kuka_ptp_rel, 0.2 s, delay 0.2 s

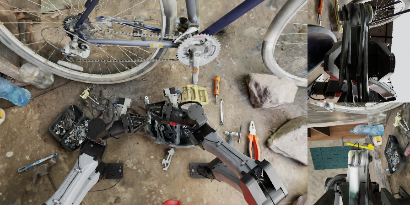R joints 34 74 30 41 -42 90, 240 34 234, 25 97 -3, -4 -2 -100, 59. L joints -21 48 19 26 53 -91, 197 41 237, 27 -96 -3, 6 -1 100, 28. Camera 50 19 910, 31 -1 -95, -1 -100 1

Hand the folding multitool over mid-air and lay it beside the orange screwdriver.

R: PTP_REL {A1 -0.43, A2 -0.95, A3 -0.90, A4 -0.17, A5 -0.90, A6 0.14}
R: GRIP(59.7)
L: PTP_REL {A1 0.00, A2 0.07, A3 -0.16, A4 0.23, A5 0.00, A6 0.00}
L: GRIP(0.2)
